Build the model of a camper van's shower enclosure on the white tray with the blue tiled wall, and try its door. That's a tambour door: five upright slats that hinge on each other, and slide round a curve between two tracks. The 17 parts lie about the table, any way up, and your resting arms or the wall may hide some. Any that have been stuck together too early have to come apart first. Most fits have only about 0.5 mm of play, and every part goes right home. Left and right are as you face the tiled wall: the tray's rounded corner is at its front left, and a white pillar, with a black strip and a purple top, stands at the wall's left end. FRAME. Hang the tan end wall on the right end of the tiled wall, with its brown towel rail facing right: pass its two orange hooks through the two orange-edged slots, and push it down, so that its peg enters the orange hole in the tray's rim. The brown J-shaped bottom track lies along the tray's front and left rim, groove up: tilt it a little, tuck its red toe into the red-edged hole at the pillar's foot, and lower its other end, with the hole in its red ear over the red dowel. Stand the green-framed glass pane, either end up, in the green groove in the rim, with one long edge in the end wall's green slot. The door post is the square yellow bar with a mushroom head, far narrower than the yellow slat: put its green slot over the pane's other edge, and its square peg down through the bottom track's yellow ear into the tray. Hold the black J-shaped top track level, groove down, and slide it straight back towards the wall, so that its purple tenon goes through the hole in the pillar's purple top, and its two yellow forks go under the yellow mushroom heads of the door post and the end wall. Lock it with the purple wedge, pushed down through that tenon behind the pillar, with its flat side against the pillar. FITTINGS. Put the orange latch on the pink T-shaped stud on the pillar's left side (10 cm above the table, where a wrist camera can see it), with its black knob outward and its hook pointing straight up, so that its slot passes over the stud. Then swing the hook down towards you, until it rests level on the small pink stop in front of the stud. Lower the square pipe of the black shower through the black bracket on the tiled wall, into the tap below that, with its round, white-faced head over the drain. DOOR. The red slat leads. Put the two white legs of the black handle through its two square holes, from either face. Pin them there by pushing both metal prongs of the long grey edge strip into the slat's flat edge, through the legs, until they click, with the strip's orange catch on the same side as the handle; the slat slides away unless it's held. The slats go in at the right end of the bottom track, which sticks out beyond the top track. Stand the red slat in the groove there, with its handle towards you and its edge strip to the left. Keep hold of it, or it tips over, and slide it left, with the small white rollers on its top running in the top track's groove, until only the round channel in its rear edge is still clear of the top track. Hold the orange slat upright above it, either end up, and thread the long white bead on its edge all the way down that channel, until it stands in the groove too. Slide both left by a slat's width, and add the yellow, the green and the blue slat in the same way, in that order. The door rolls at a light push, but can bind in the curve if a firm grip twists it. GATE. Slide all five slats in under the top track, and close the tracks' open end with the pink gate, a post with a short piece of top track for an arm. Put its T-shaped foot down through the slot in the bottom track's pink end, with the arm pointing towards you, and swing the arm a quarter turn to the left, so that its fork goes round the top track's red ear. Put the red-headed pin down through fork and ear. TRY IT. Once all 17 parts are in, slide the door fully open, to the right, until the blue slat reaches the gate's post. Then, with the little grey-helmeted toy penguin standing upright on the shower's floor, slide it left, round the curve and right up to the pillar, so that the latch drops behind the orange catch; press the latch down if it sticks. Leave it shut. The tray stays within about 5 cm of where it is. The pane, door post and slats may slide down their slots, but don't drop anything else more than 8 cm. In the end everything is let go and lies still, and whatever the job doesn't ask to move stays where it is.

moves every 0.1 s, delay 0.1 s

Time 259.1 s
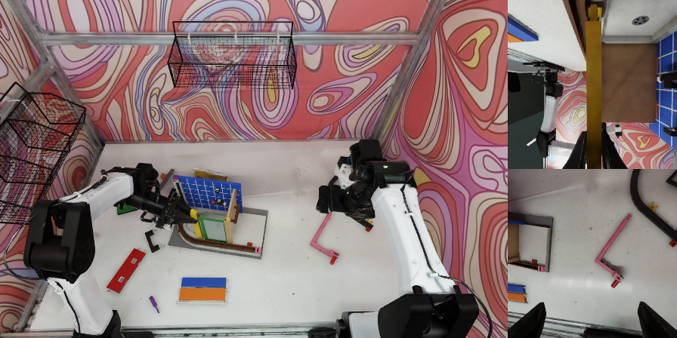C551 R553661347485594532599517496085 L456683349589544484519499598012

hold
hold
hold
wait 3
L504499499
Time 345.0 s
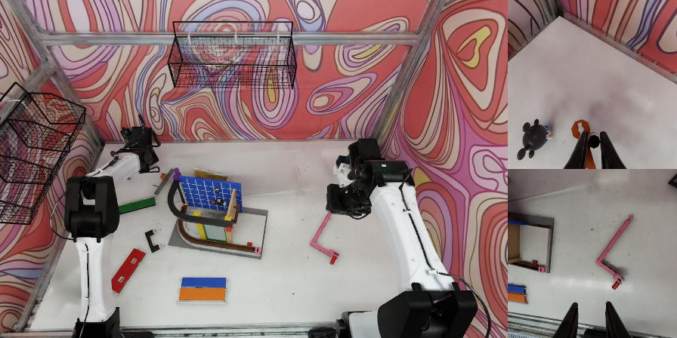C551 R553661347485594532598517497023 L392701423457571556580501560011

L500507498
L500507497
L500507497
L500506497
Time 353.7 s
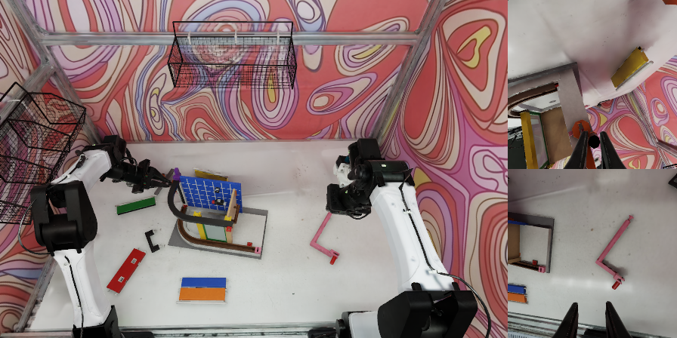C551 R553661347485594532598517497023 L426691386573567516512465593010

L510491499
L509492499
L509492499
L509492499
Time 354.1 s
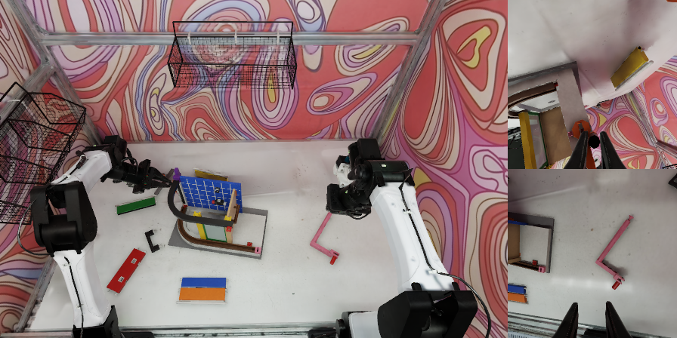C551 R553661347485594532598517497023 L426691387573567516511465593010

L509492499
L509492499
L509492499
L508493498
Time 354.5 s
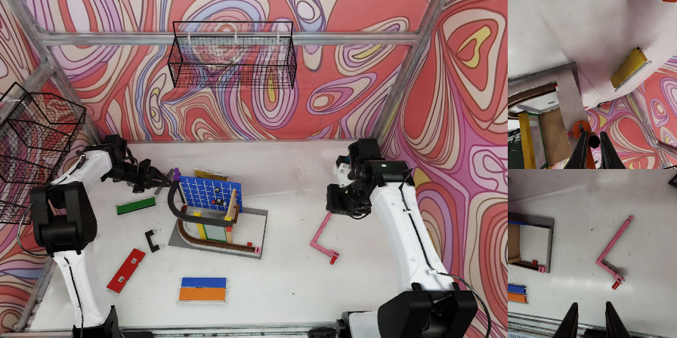C551 R553661347485594532598517497023 L427690387571568517512464592010

L508494498
L508495498499502497491
L508496497499502497491
L507496498499502497491
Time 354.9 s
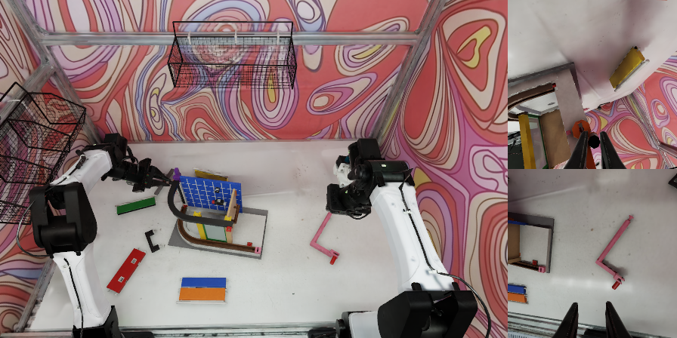C551 R553661347485594532598517497023 L427689387570569518513463592010

L507496498500501497491
L507496499500501497491
L507496499500501497491
L507496498500501497491
L507496498500501497491
L507496499500501497491
L507496499500501497491
L507496499500501497491
L507496499500501497491
L504496499500501497491
L501496500500501497491
L501496500500501497491
L499496500500501497491
L497496500499501497491
L498497500499501497491
L498498500500501497491
L496501502
L496501502
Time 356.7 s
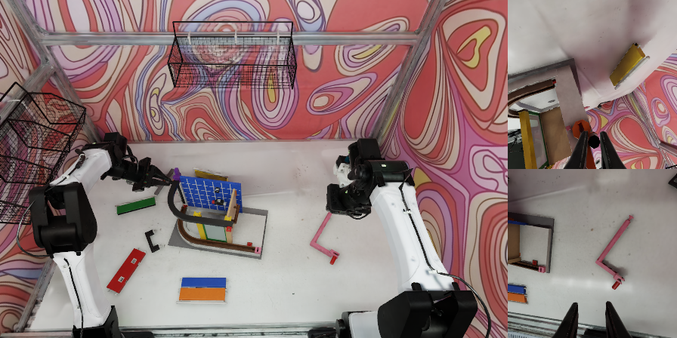C551 R553661347485594532598517497023 L427688387571568517513464592010

L496501502
L497501502
L497501502
L497501502499499497491
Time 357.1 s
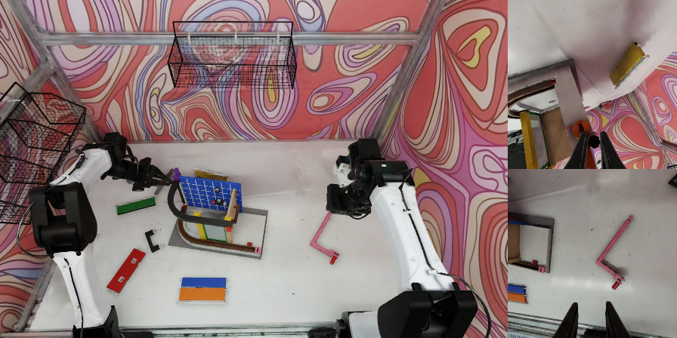C551 R553661347485594532598517497023 L427688387571568517514463592010

L497501501
L497500501
L498500501
L498500501
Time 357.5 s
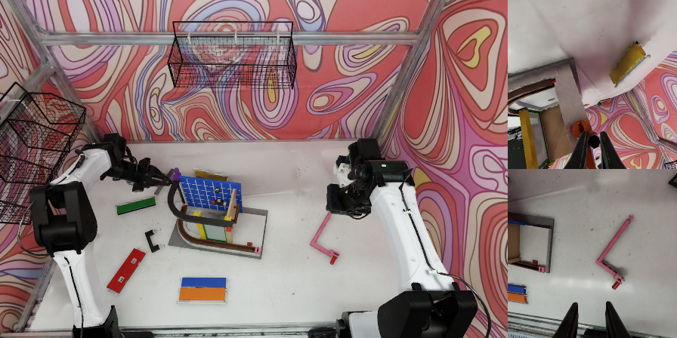C551 R553661347485594532598517497023 L427689387573566516513463592010

L498500501
L498500501
hold
L502500501
L505500500
L505500500
L506500499
L507500498
L509500498
L510500498
L511500497
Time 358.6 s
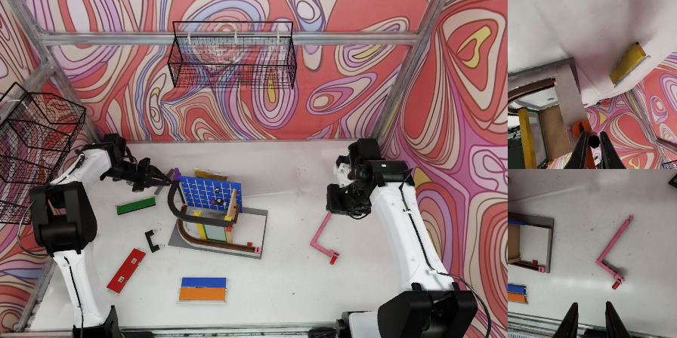C551 R553661347485594532598517497023 L427689387573566516511465593010

L511499498
L509499498502501502491
L504499499502500503491
L504499499502500503491
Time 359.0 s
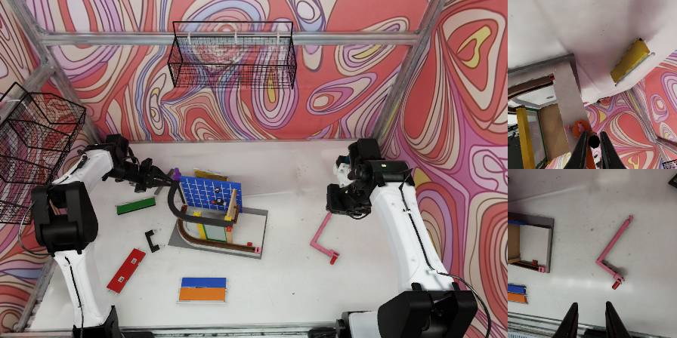C551 R553661347485594532598517497023 L429689386574565516512465593010

L504499499502500503491
L504499499501501503491
L503499499501501503491
L503499499
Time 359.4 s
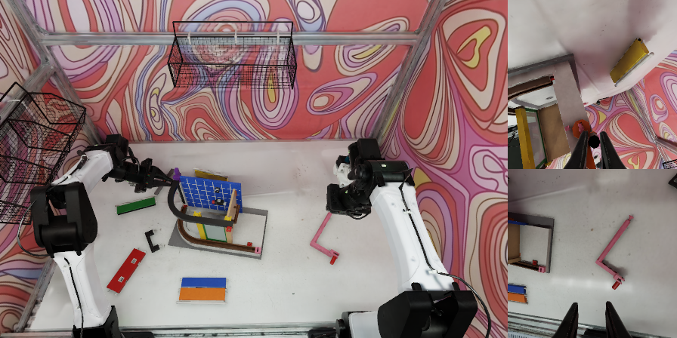C551 R553661347485594532598517497023 L429689386574566517511464593010

L503499499
L503499499
L503500499
L503500499
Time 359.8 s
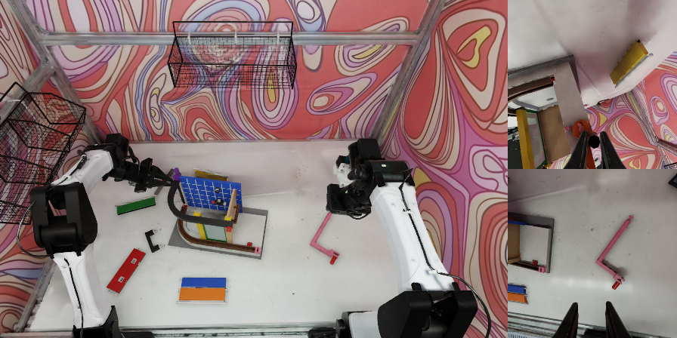C551 R553661347485594532598517497023 L429689386572567517512464593010

L503500499
L503500499
L503500499502501499491
L502500499503501499491
L500499499509501498491
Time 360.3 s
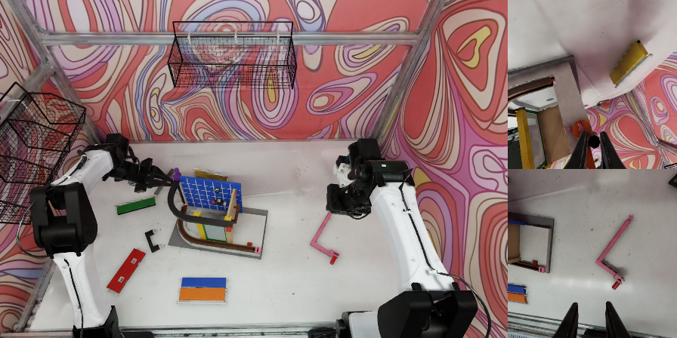C551 R553661347485594532598517497023 L428689386572567518511463592010

L499499499514501497491
L500499498519502496491
L500499499521502495491
L500499499522503494491
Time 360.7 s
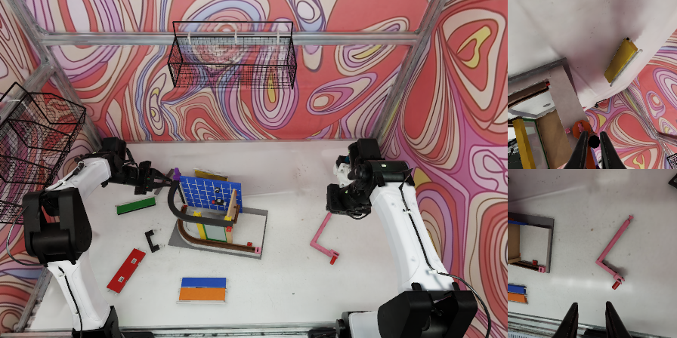C551 R553661347485594532598517497023 L428688386572562531510446584010

L500499499523503494491
L500499499523503494491
L500499498523503494491
L500500498523503494491
